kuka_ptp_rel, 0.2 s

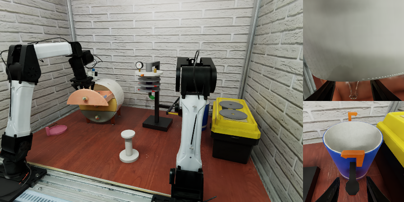R joints 5 97 47 25 16 8, 473 -310 126, 88 -20 -42, -22 -98 0, 45. L joints -5 108 113 -82 0 2, 397 269 214, 22 -2 -98, -12 -99 -1, 62. Camera -350 -300 462, 92 24 -32, 25 -97 0

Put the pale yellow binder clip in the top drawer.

R: GRIP(44.8)
L: PTP_REL {A1 0.14, A2 -3.54, A3 -2.80, A4 2.43, A5 0.95, A6 2.12}
